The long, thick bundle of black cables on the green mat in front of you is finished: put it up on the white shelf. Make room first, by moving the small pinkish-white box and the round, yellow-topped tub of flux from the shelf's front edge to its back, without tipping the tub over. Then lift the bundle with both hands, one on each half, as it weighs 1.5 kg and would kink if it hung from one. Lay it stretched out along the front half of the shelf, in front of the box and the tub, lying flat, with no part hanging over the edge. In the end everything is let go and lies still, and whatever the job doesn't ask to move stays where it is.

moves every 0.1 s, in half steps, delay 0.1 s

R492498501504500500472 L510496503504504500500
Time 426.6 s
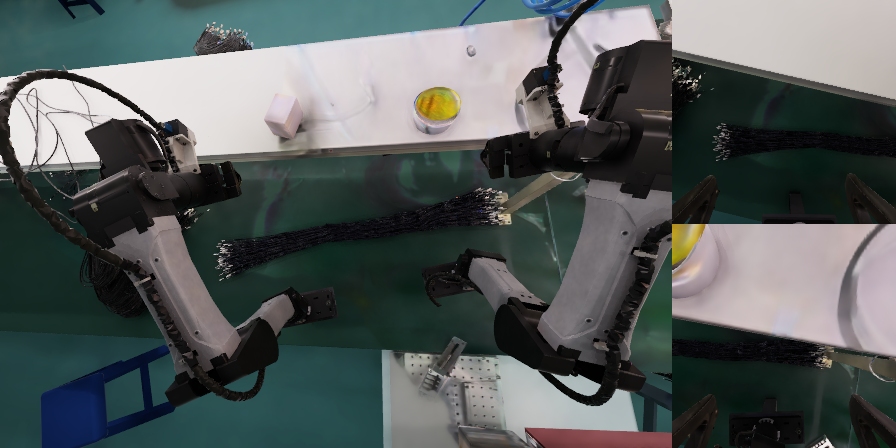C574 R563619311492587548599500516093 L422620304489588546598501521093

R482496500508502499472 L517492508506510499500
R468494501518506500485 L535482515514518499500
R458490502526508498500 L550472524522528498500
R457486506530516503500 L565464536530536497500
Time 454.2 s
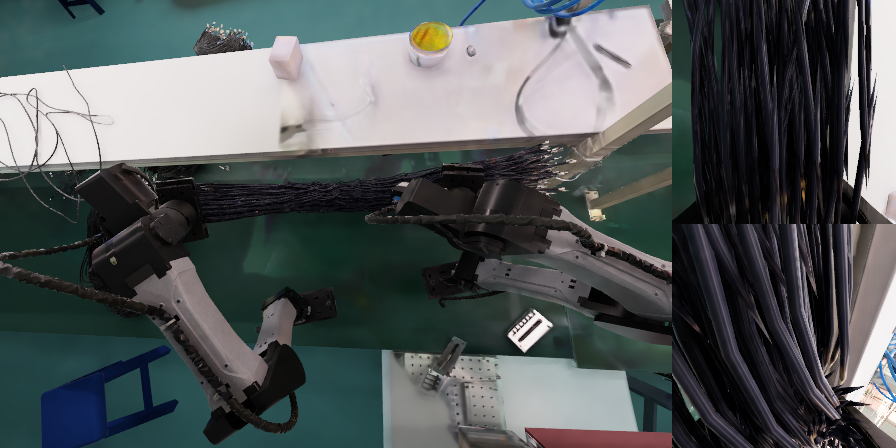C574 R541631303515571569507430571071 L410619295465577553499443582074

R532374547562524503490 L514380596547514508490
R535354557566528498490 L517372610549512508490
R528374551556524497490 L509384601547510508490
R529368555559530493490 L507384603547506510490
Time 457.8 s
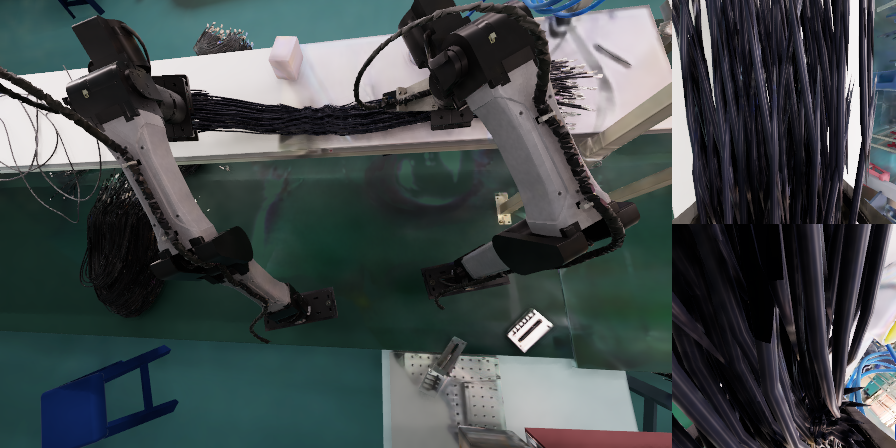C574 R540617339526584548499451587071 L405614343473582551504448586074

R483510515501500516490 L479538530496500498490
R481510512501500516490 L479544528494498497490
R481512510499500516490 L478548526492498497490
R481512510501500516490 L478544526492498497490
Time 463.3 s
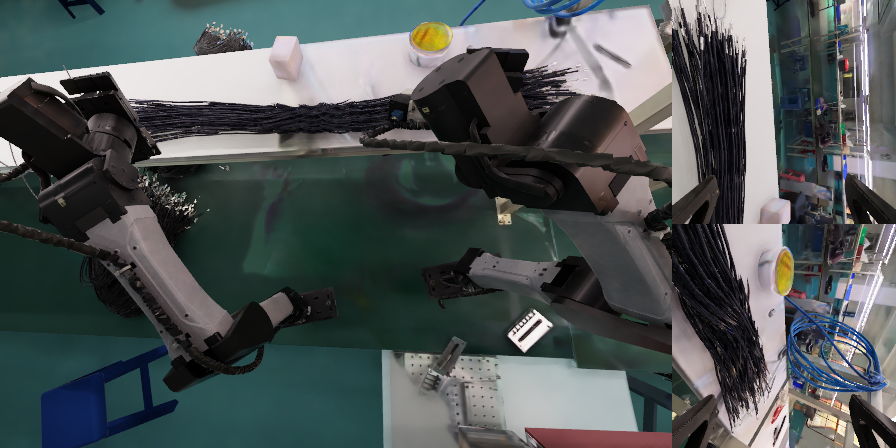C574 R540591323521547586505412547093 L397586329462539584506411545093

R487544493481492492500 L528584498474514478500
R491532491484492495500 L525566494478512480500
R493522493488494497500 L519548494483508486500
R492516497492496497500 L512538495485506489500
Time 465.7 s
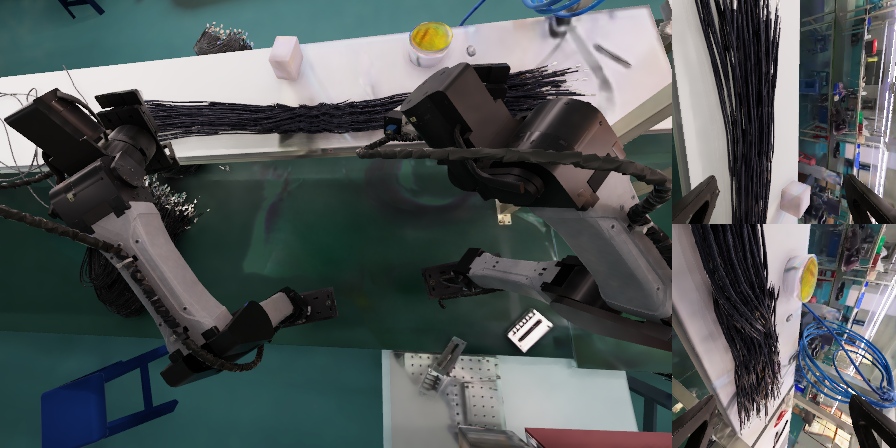C574 R538597322520553582500416554093 L401597328473552581501416554093

hold
hold
hold
hold
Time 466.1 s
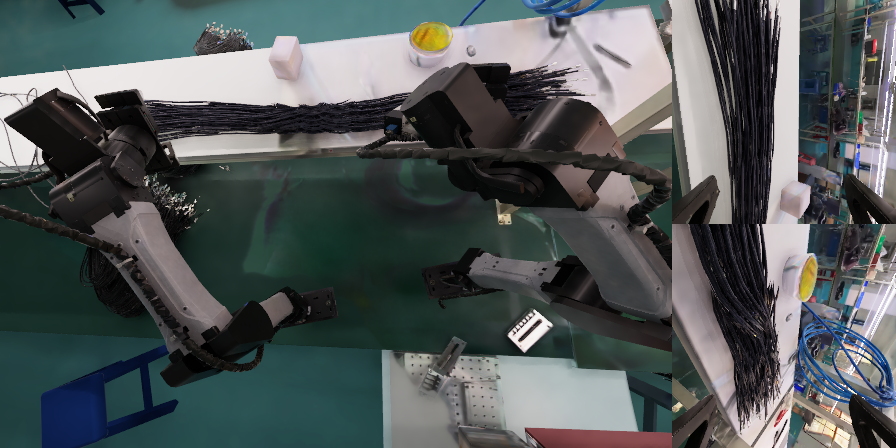C574 R538597322520553582500416554093 L401597328473552581501416554093

hold
hold
hold
hold
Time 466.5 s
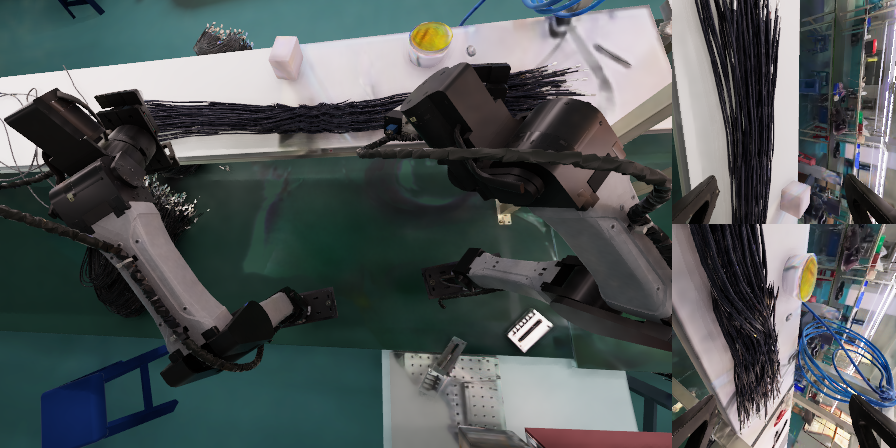C574 R538597322520553582500416554093 L401597328473552581501416554093

done
